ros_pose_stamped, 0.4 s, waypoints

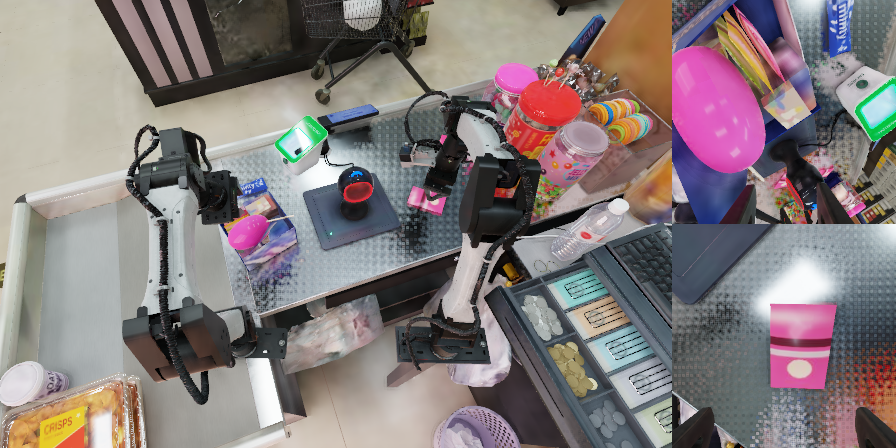R 390 -239 99, 2 8 -100, 94 -33 -1, 87. L 255 233 204, 42 -25 -87, 91 11 41, 37. Camera -162 14 845, 50 1 -87, 1 -100 0
right_pose: {position: {x: 0.3897, y: -0.2393, z: 0.0989}, orientation: {x: -0.816, y: -0.577, z: -0.029, w: 0.027}}
right_gripper: {position: 0.0867}
left_pose: {position: {x: 0.2550, y: 0.2327, z: 0.2044}, orientation: {x: 0.665, y: 0.702, z: 0.055, w: 0.247}}
left_gripper: {position: 0.0373}

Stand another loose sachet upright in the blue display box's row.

right_pose: {position: {x: 0.4013, y: -0.2470, z: 0.0873}, orientation: {x: -0.820, y: -0.571, z: -0.033, w: 0.018}}
right_gripper: {position: 0.0876}
left_pose: {position: {x: 0.2548, y: 0.2324, z: 0.2050}, orientation: {x: 0.665, y: 0.703, z: 0.052, w: 0.245}}
left_gripper: {position: 0.0379}
